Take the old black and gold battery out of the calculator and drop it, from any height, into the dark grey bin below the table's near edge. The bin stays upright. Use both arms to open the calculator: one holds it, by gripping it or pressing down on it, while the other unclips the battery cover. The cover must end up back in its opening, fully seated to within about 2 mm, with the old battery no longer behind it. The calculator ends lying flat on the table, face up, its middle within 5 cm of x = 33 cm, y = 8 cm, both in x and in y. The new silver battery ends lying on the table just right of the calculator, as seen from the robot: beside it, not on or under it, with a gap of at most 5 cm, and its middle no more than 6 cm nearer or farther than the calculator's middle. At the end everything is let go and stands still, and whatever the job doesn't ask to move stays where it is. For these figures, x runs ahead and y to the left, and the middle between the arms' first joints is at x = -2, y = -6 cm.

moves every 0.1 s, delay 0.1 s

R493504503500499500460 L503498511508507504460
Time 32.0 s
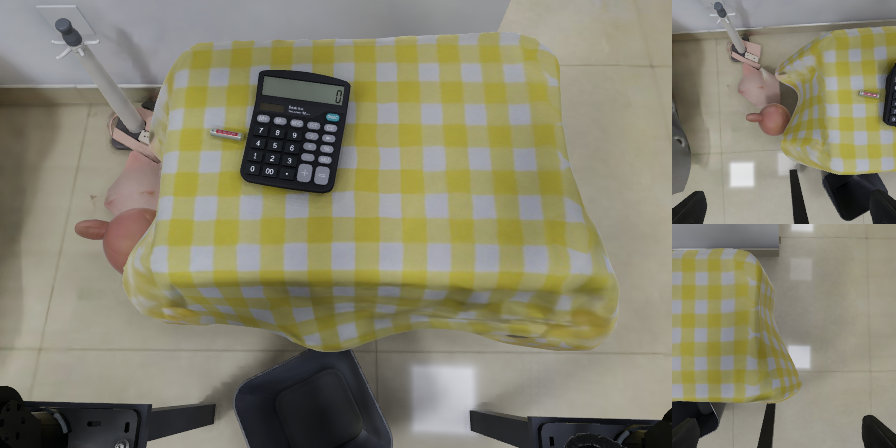C571 R590561302502588547600498498094 L415560308504588547600499493094

R486507507500498501460 L507496521515515508460
R469516516501496501460 L520502525523528514476
R455521524502494502460 L532504526530539518495
R445526528502492501460 L543508522533545520500
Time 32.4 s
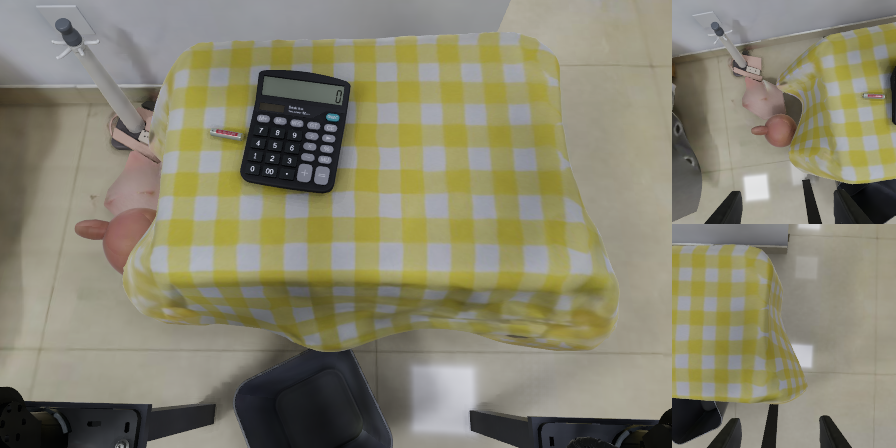C571 R583565304498589545600500504035 L417565311506585553597507478052

R443527530502492500474 L548508521535547519500
R443530531501492500491 L551509521537547519500
R443533531500492499500 L552509520538546519500
R443534530499492499500 L553507519540544519500
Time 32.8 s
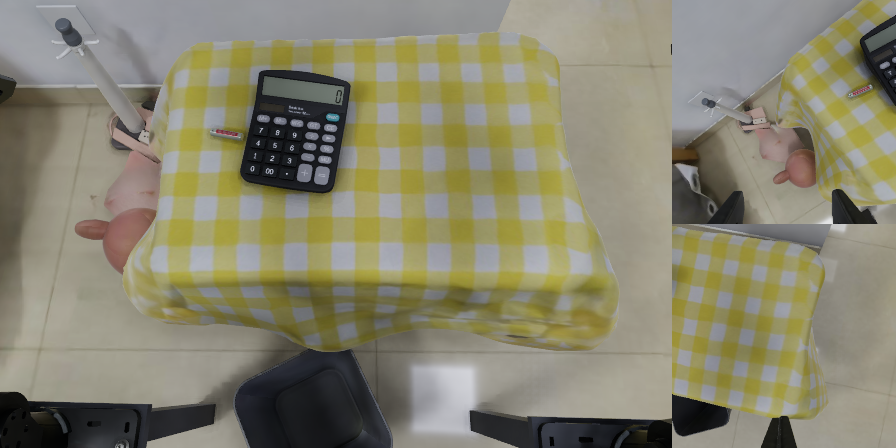C571 R563575311491590542598501520000 L431577312520573566575532442051

R442533529500492499500 L554503519543543518500
R442534528499492499500 L555499518546542517500
R442534526499492499500 L555496517549541517500
R441533527499491499500 L555493514551540516500
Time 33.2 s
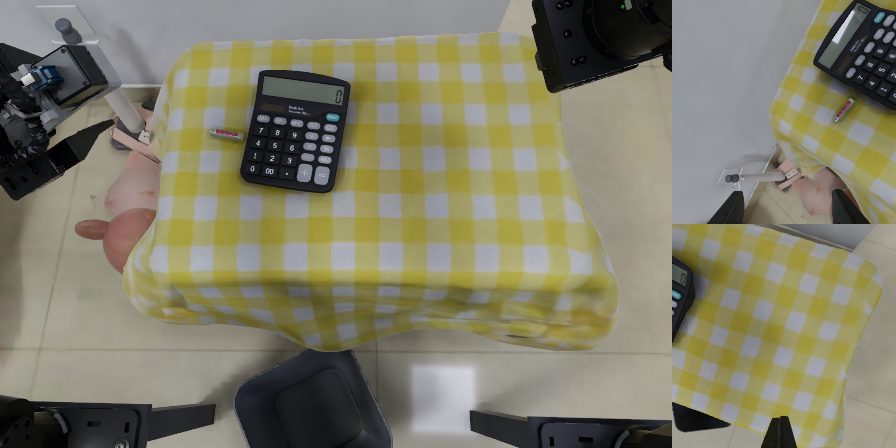C571 R543588318487593535594501533000 L447590313539558572539560430051

R440528529501491500500 L555492512552538515500
R437523532503490501500 L551503508545534512500
R436523532503490501500 L548511503538531510500
R435524532502490500500 L535520495521524506500
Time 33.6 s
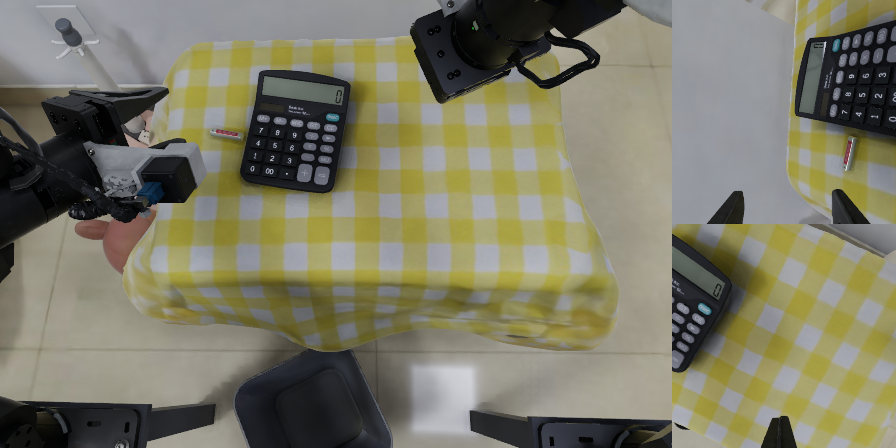C571 R524601325485594529589501545000 L461602314558542570505584446051

R435526530502489500500 L526524490508518503500
R437527527501489500500 L516509493505511500500
R441527524500488499500 L512499496504508499500
R453521518500490499500 L509492498505506498500
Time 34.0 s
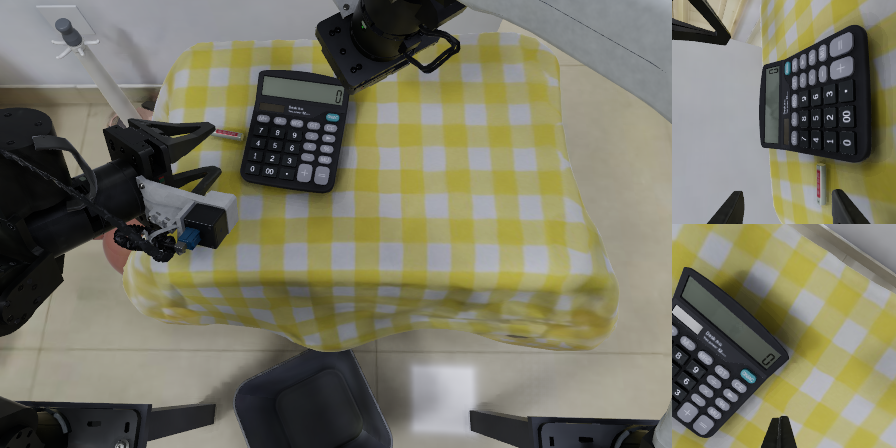C571 R503611335481594528584501554000 L467612312565543562492586450051

R467517508499492498500 L508491499505505498500
R486511497497494497500 L507492499504504498500
R495505495497496497500 L507492499504504498500
R500504494497497497500 L506494499503503498500
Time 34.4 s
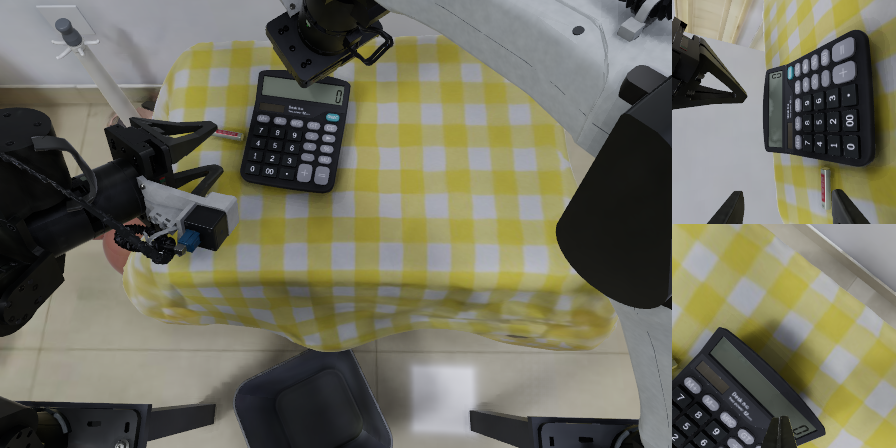C571 R493615341479593529580500560000 L468611312567541562491587452051

R501505494497498498500 L504496499502502499500
R501507493496498497500 L502499499
R501507494496498497500
R501506495497498498500
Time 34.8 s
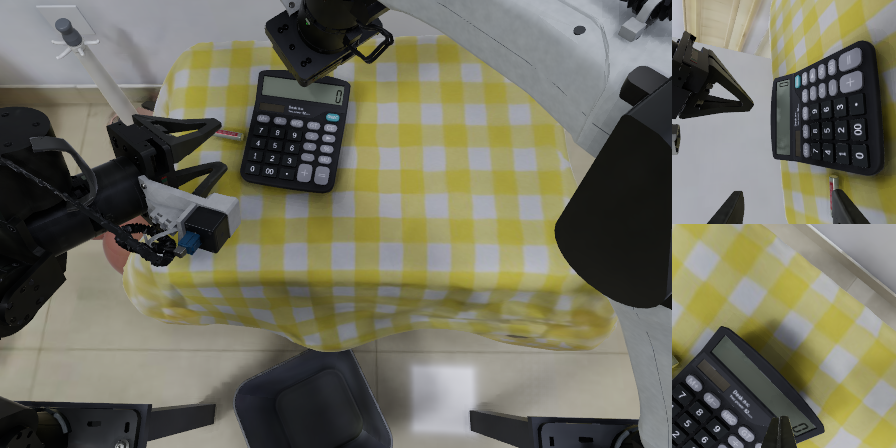C571 R493615340479594528580500560000 L469610312569538561491589454051

R500504496 L499502500
R500502496 L499502499
R499502497 L499502499
R499501498
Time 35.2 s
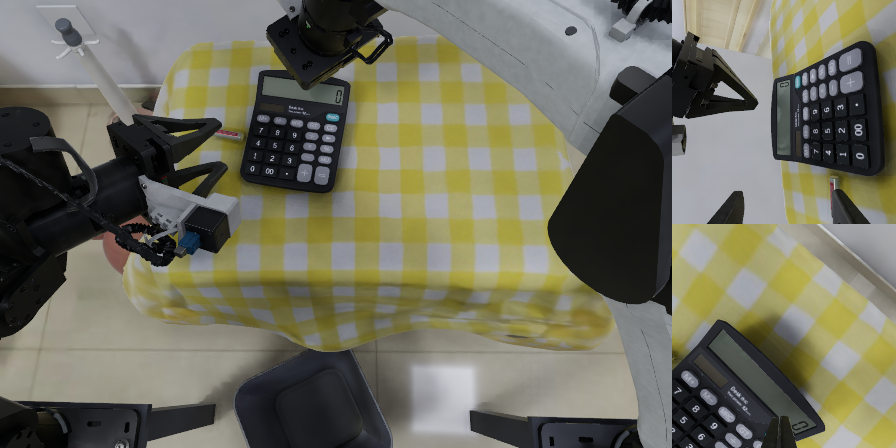C571 R493616340481595526579499561000 L469610312569538561491589454051

R499501498
R499501498
hold
R500505499 L500501500
R500508500 L500502501501500499500
R500515501 L501503501503500499500
R498518503 L502504502504501498500
R497519507 L503506502504501499500
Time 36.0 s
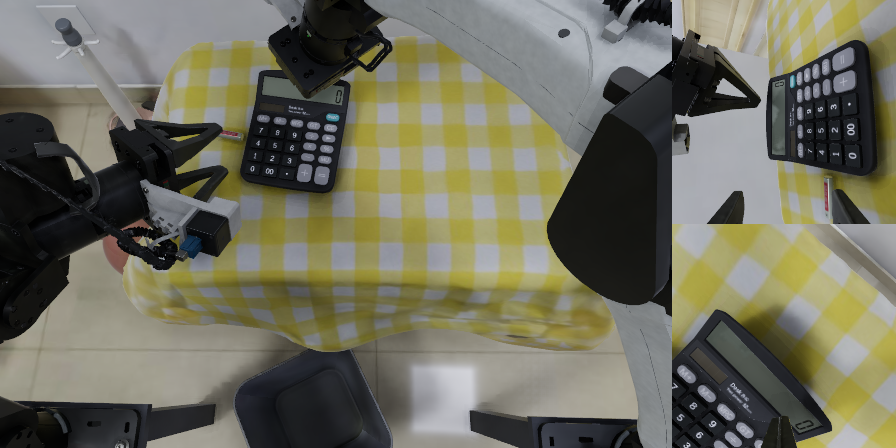C571 R494619338482596523579500562000 L469612311569539561491588454051

R495516511503501502500 L504507501503501499500
R495513516504501503500 L503505501
R496513518503501503500 L502503501
R498513519503501502500 L502499502
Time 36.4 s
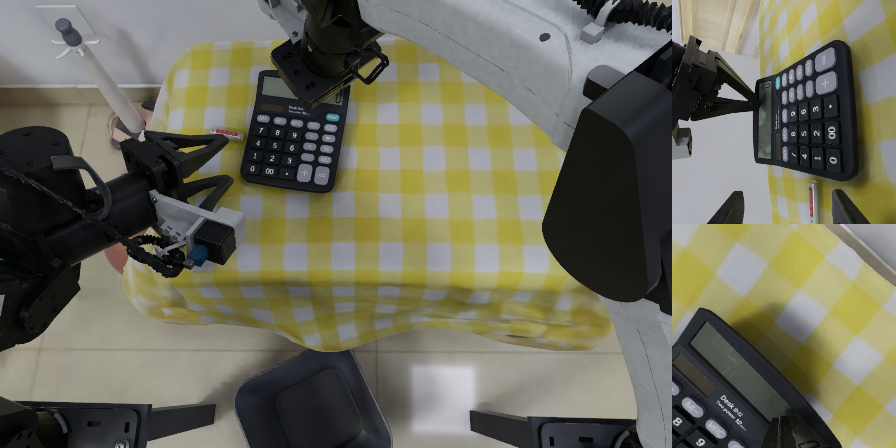C571 R494624338482596523579500562000 L470616310570539560491588454050

R498511520503501502500 L502497502
R498508519504501503500 L501496502
R499508518503501502500 L500497502
R501506516503501502500 L500498502
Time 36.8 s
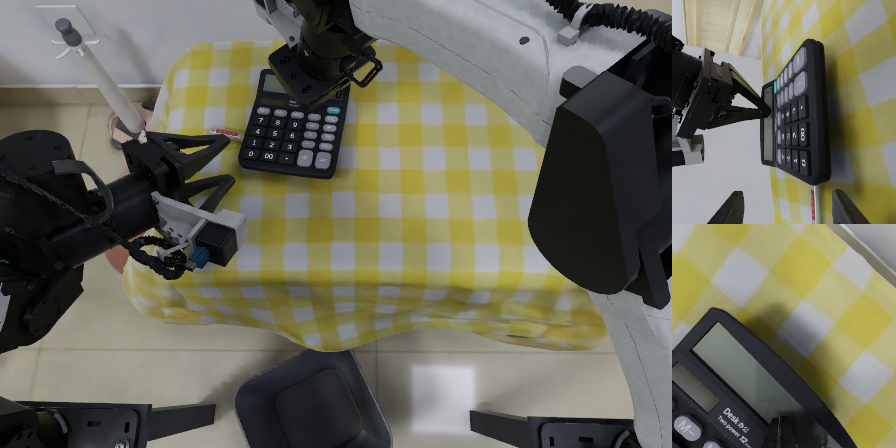C571 R492627340482596523578500563000 L470616311570537561491589456050

R502506515503501502500
R503505514502502502500
R503505513502502502500
R503505513502502502500
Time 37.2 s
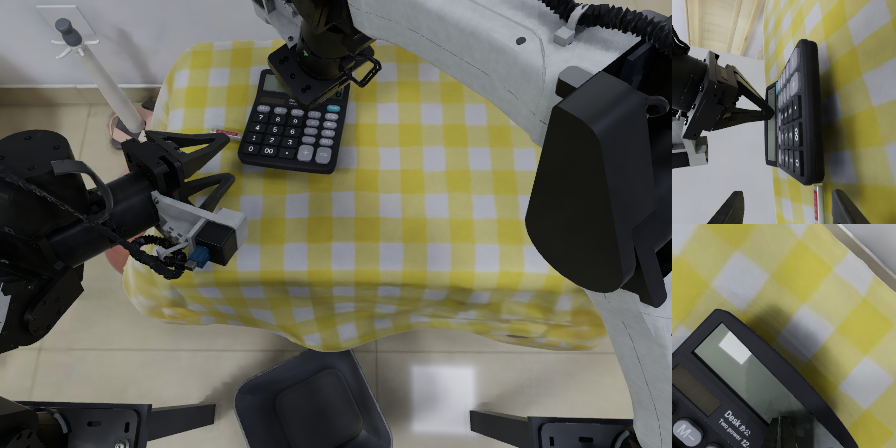C571 R492627340482596523577500563000 L470616311570536561491590457050

R503505513502502502500
R503504512502502501500
R502502508
R501500504
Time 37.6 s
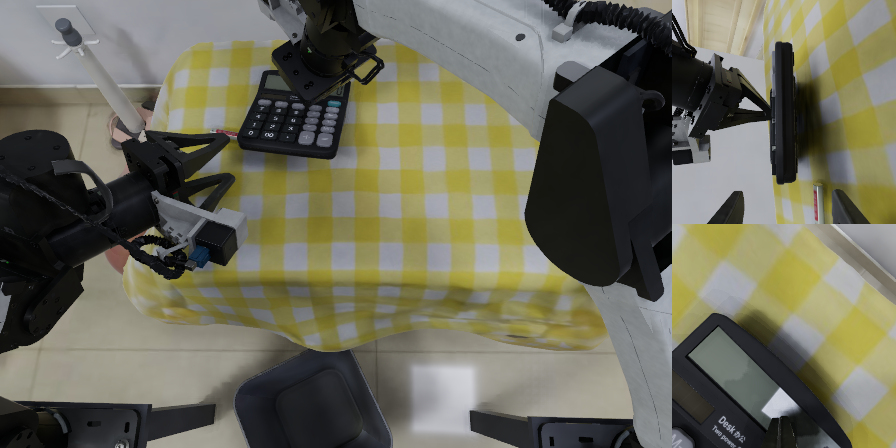C571 R493628343480595524578500562000 L470616311570536561491590457050

R499497501
R499496501
R499496501
R499496500
